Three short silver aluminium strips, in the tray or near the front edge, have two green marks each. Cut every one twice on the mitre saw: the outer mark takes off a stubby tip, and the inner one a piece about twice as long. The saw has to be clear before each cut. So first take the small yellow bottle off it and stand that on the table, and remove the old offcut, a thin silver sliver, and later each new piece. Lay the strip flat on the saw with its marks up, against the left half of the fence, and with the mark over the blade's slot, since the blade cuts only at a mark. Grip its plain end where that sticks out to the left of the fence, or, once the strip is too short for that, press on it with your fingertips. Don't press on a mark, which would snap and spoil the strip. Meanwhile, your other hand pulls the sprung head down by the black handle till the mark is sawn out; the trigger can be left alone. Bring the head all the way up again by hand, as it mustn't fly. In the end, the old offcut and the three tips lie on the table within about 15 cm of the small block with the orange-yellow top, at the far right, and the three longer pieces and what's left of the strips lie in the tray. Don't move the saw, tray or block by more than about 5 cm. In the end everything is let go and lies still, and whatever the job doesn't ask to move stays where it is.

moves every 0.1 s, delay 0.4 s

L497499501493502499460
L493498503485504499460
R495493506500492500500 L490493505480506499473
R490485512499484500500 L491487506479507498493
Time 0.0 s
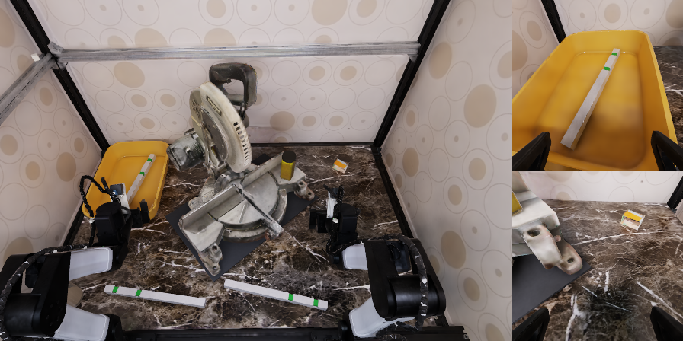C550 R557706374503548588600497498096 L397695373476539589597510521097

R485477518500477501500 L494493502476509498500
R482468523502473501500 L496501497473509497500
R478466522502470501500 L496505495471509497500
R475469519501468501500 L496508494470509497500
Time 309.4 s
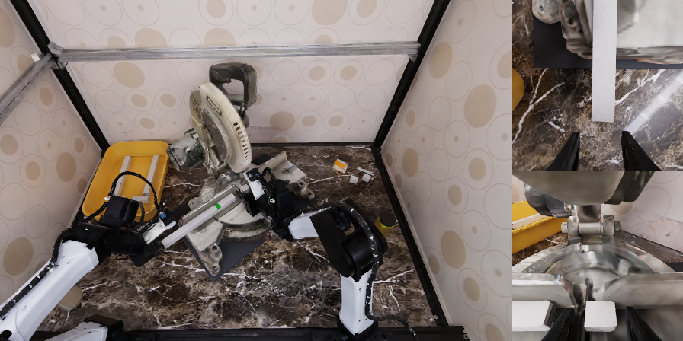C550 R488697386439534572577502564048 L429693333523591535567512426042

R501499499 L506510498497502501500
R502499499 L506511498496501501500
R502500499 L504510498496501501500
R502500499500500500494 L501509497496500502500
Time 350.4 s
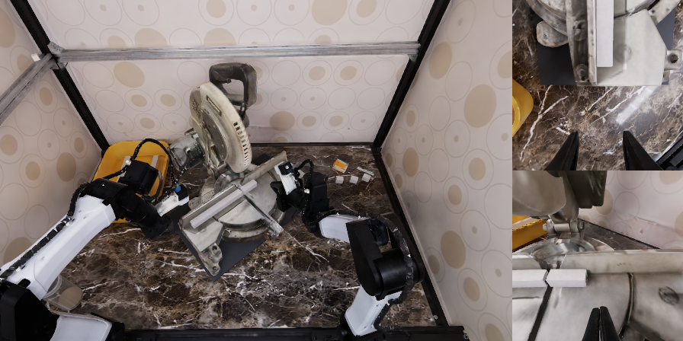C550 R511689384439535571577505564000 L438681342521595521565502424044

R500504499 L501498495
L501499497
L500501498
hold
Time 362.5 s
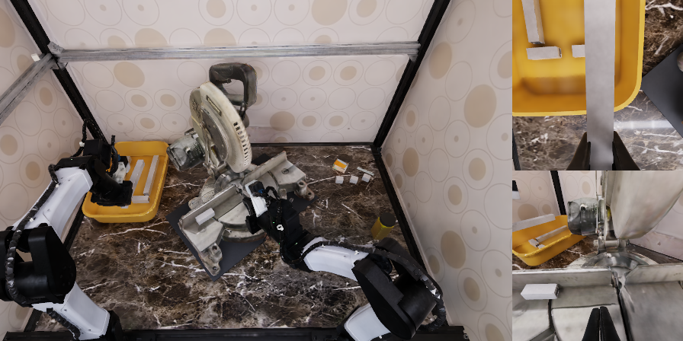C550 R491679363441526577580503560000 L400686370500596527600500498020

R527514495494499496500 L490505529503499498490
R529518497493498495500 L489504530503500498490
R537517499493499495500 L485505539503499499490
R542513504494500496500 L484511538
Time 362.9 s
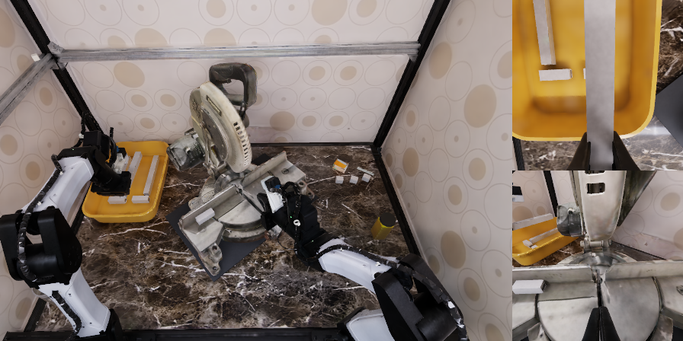C550 R501675365443525578581502558000 L395687380499596529600501500020

R537512505494499497500 L486516533501499498490
R534512508493498497500 L487518530
R531509513494498498500 L490523525
R529503519496498499500 L493529520
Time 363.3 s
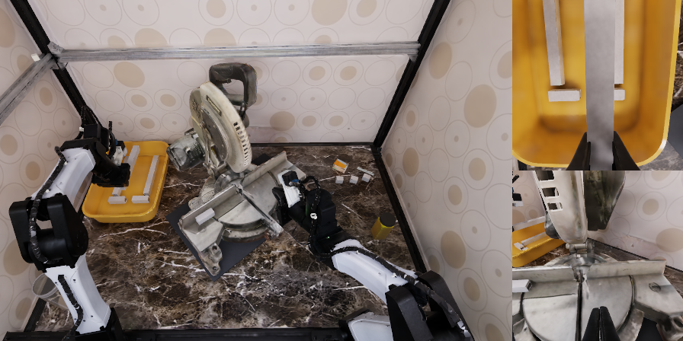C550 R513672367445524580583501556000 L391690390498595530600501501020

R528504522496498499500 L496533516502500498490
R527510524495498499500 L498535514503500498490
R527511525495498499500 L499538511503500498490
R524512525495499500500 L500539507503500498490
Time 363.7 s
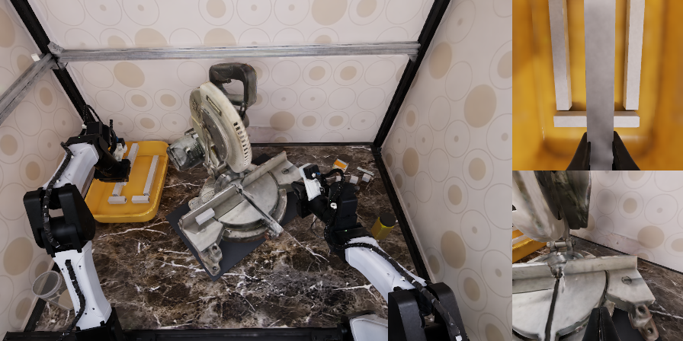C550 R526670372449525582585501553000 L386697399498596528600501503020

R516513517495498500500 L500529507503500498490
R512513514495498500540 L499520508504500498490
R511513513495498500540 L499513509505500499490
R513513514494499500540 L500511507504500498490
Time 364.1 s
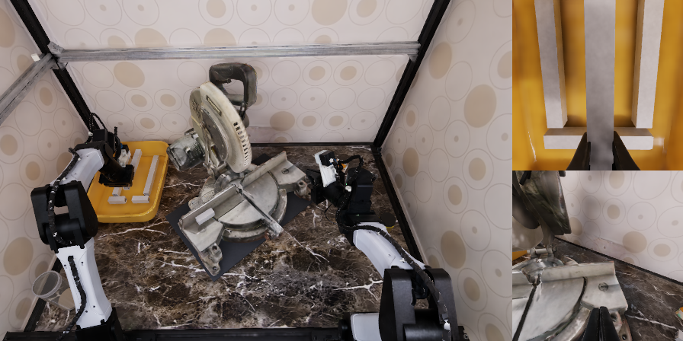C550 R537667381451524584586500551000 L386707400498596527600501503020

R512515512494500500523 L500512504503500498490
R509517510494500500514 L500511503
R507519508494499500500 L501512502
R507519508493499501500 L501511502
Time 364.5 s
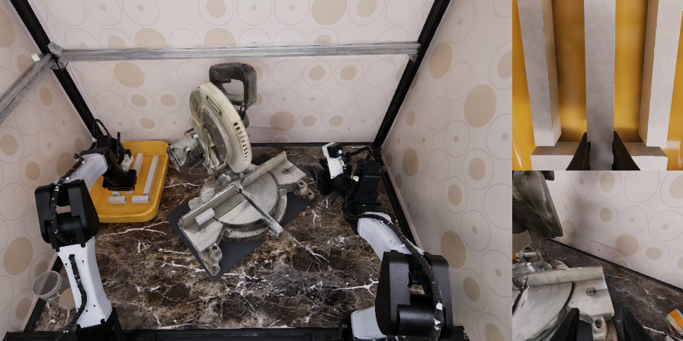C550 R542665386451523584586500551043 L386713401498596528600501503020

R508518507494500501500 L501511503
R507517507494500501500 L501511502
R506517507494500501500 L501512502
R505517506494499501500 L501511501
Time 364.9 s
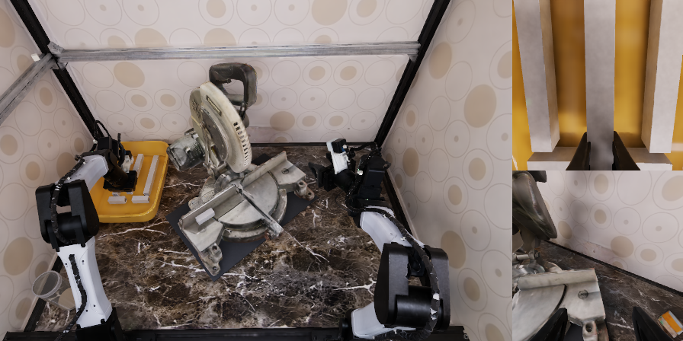C550 R545664389452523584587499550061 L385714402498596529600501503020

R503518504494499501500 L501510501
R502519502494499500500 L501509501
R501519502493499500500 L501508501
R501519502493500500500 L501508501
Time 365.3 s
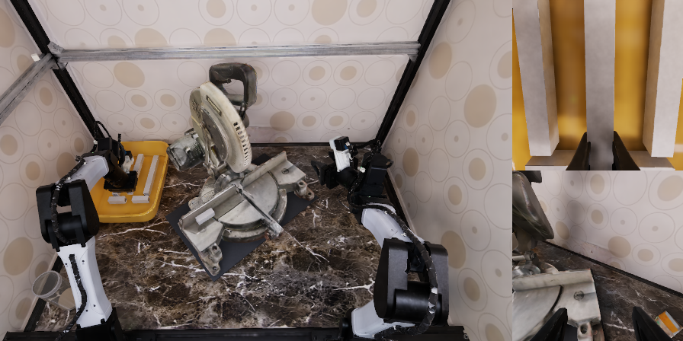C550 R547664391452523585587500549061 L385715402498596529600501503020

R501519502494500501500 L501507501
R501518501494500501500 L501505501
R501513500496500501500 L501502501
R500507499
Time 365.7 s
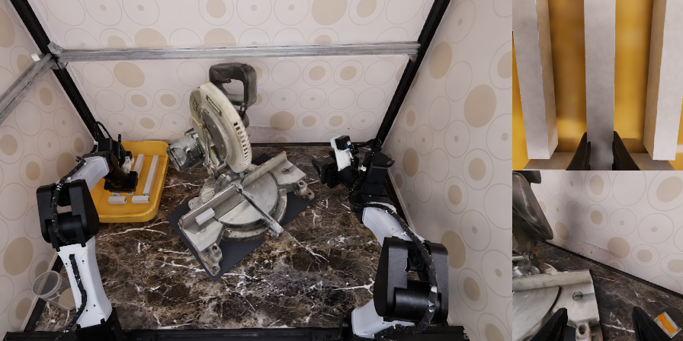C550 R548664392452523585587499550061 L385716402498596530600501503020

R500503499
R499502499
hold
hold
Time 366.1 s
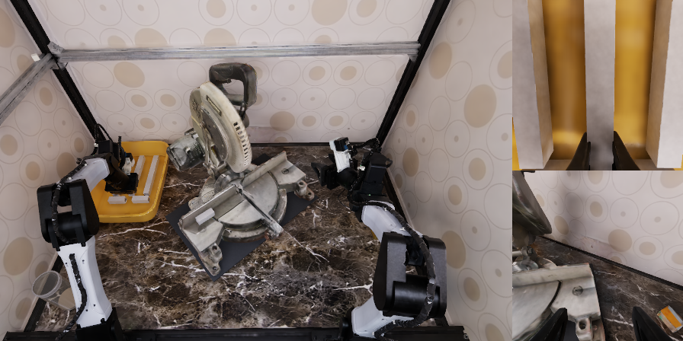C550 R548668392452527583587502550061 L386717402500595530600499503020

R500502499
R499502499
hold
hold
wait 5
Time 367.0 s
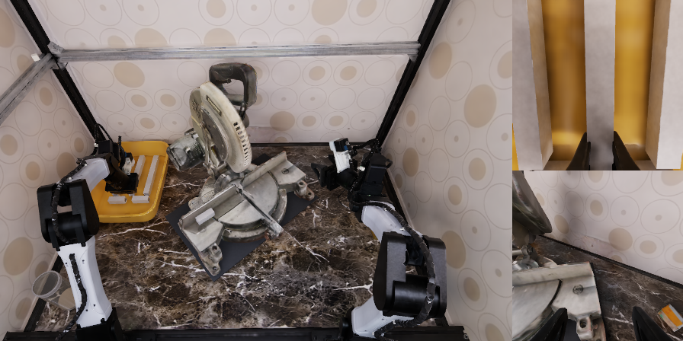C550 R548669392452527583587503550061 L386717402500595530600499503020

L500499499500500500515
L500499500500500500515
L500499500500500500514
hold
hold
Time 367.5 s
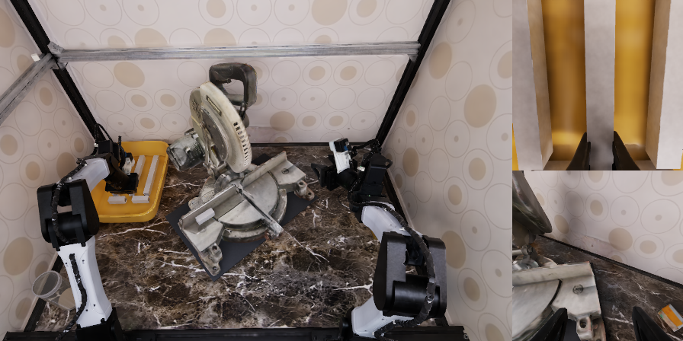C550 R548669392452527583587503550061 L386717402500595530600499503020

hold
L500481500
L500464499
L500441500
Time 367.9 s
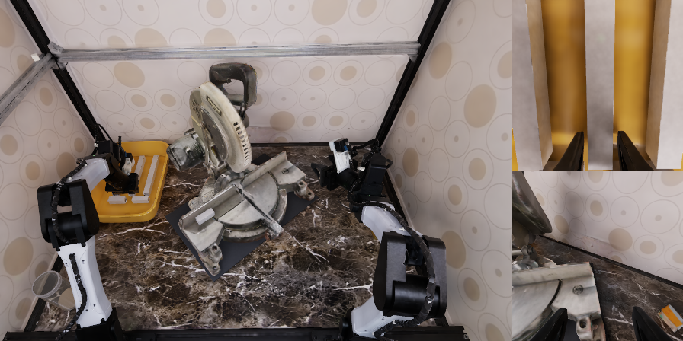C550 R548668392452527583587503550061 L386717402500595530600499503034

L500423501
L511421491502497501500
L523428478501495500500
L534450467499492500500
L540467467499491500500
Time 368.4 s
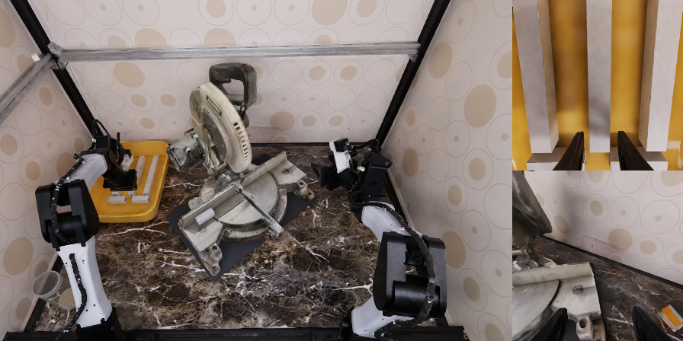C550 R548668392452527583587503550061 L386711403500596529600499503034

L541482467498489500500
L524491477498490501500
L520490480500489502500
L522486479502489502500
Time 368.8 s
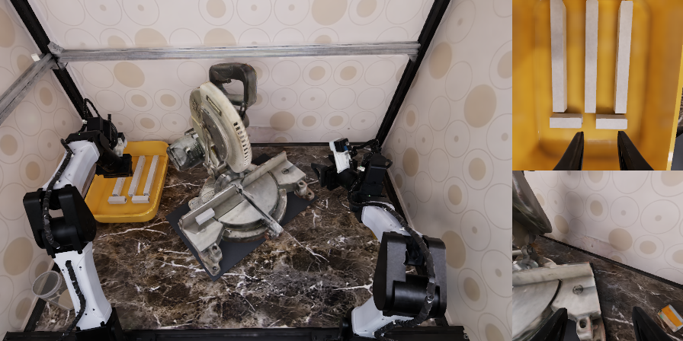C550 R548668392452527583587503550061 L391690399499594533600498507034

L528482475503487502500
L523480484504491502500
L523480486505490502540
L523484482503488502540
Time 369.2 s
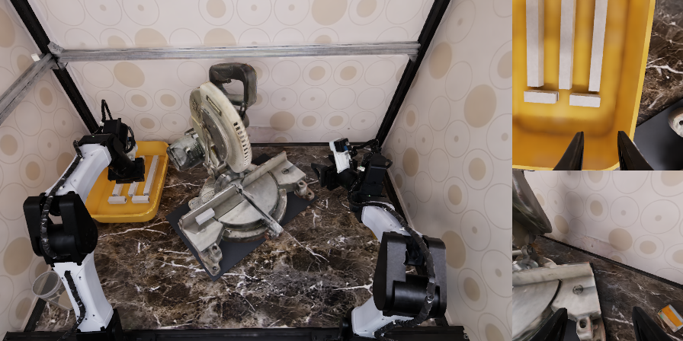C550 R548668392452527583587503550061 L403689391498596529599498514034

L526486475502487502529
L520486481502490502509
L521486480502489502500
L522487478502488502500
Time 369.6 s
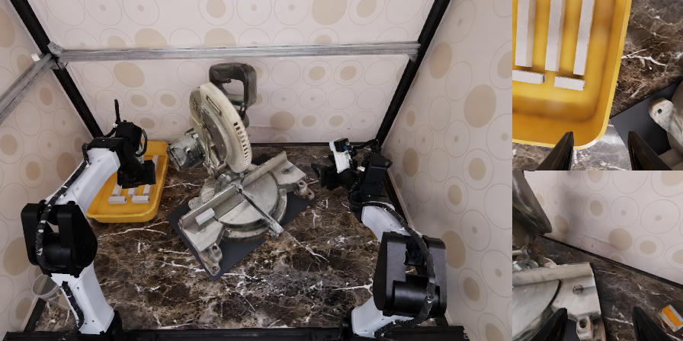C550 R548668392452527583587503550061 L412685386495595531598498521064

L526488473501486503500
L520489478501490503500
L520490478502489503500
L520491477502487503500
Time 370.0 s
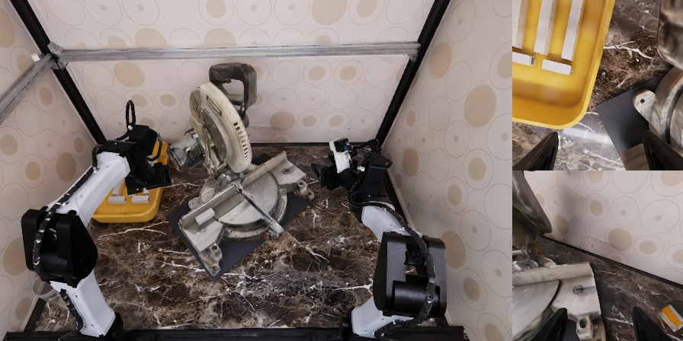C550 R548668392452527583587503550061 L421682381493595531596498528082

L525491474502486503500
L519491479502489503500
L518492480502488503500
L518492480502487503500
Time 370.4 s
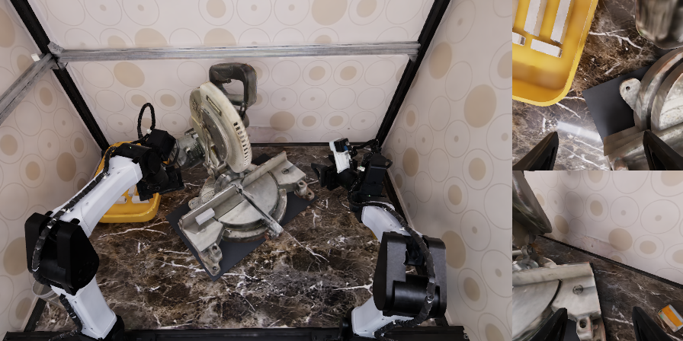C550 R548668392452527583587503550061 L431680375490594531594498535082

L525491478503486503500
L520491483503489503500
L520493485503488503500
L521498485502487504500
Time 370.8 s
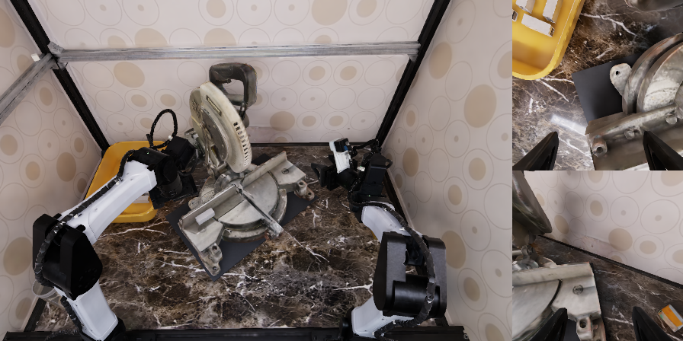C550 R548668392452527583587503550061 L441680369487594530590499543082

L525500484501487505500
L521502486501490505500
L515501488501490505500
L509500490501490505500
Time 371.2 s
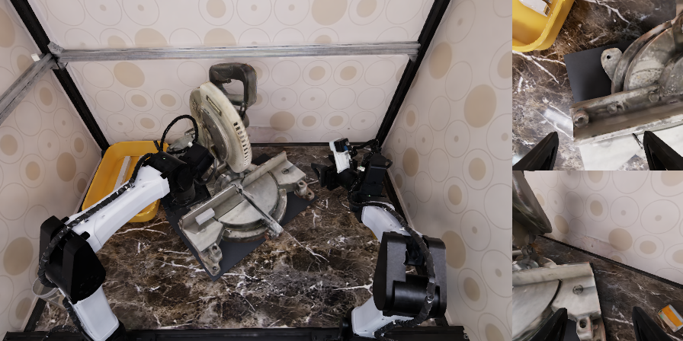C550 R548668392452527583587503550061 L451678363485594531587497550082

L509499493502491505500
L508500493502493505500
L507500493501494505500
L503499495501495505500
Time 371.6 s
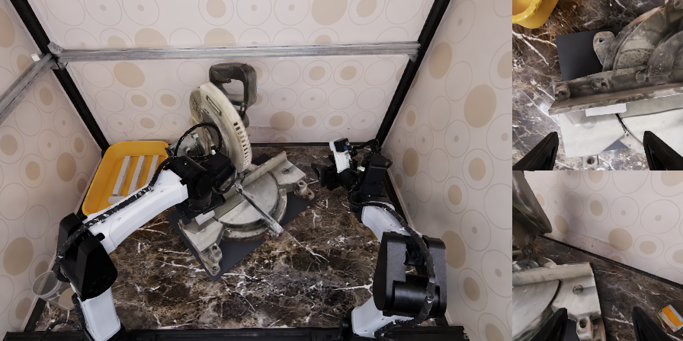C550 R548668392452527583587503550061 L460679358483594530583497556082

L502499496501495506500
L501499496501496506500
L502500495501496506500
L502500495501497506500
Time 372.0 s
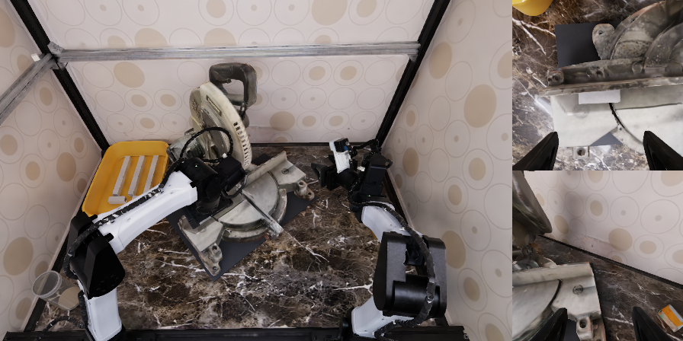C550 R548668392452527583587503550061 L465680356482594529579496561082

L499500497501498506500
L497499499501498506500
L495499500501499506500
L494498500501499506500
